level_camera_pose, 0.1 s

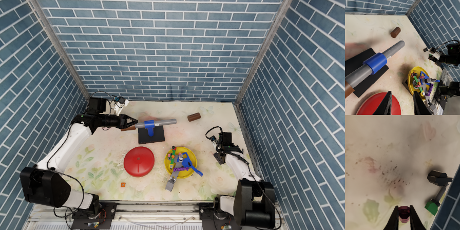R 312 839 378, 29 89 36, 81 -43 40, 15. L -184 632 463, 79 50 34, 60 -59 -54, 29. Camera 899, 1 78 63, 100 -2 0
R578710345529589536581457540015 L454658366579550534560441446029

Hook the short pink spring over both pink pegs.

R572709354523582553590462519000 L462657361587548513549423458034
